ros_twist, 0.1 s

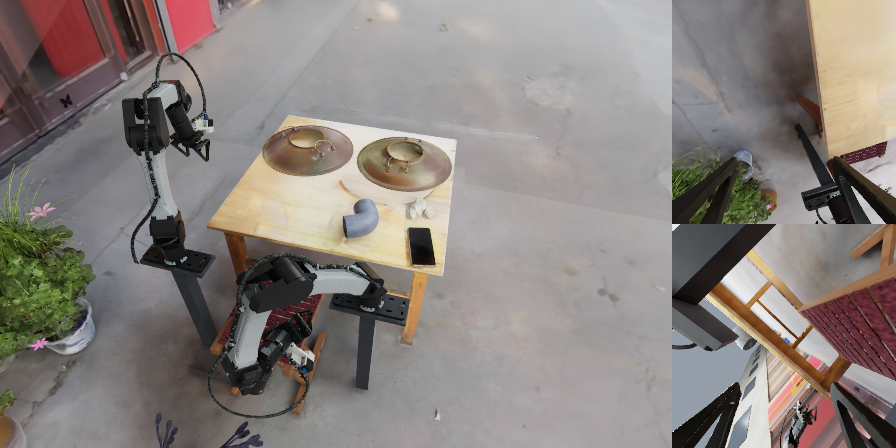R -93 -116 461, 92 -9 -39, -21 72 -67, 92. L 346 400 617, 5 -14 -99, -25 -96 12, 92. Camera -657 -395 1408, 70 20 -69, 27 -96 -1

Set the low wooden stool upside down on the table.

right_twist: {linear: {x: -0.062, y: -0.108, z: -0.144}, angular: {x: -0.60, y: -0.53, z: 0.90}}
right_gripper: {position: 0.093}
left_twist: {linear: {x: -0.012, y: 0.186, z: 0.007}, angular: {x: 0.10, y: -0.21, z: 0.31}}
left_gripper: {position: 0.093}
